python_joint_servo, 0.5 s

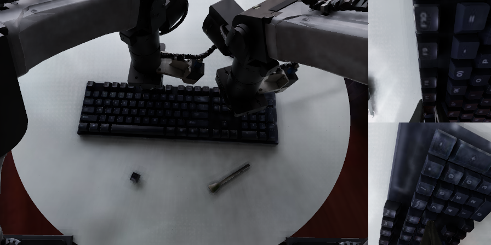R joints 33 113 80 -57 0 104, 301 -114 42, -1 0 -100, -95 -32 1, 0. L joints -34 131 106 -67 0 59, 358 69 33, -3 3 -100, -100 6 3, 16. Camera 59 -8 549, 38 0 -93, 1 -100 0
right.servo_j([0.579, 1.980, 1.392, -0.994, -0.005, 1.824])
right.gripper.move(0.000)
left.servo_j([-0.596, 2.291, 1.844, -1.161, -0.005, 1.036])
left.gripper.move(0.016)

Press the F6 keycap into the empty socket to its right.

right.servo_j([0.580, 2.031, 1.356, -0.912, -0.005, 1.831])
left.servo_j([-0.596, 2.271, 1.849, -1.174, 0.000, 1.036])
left.gripper.move(0.031)
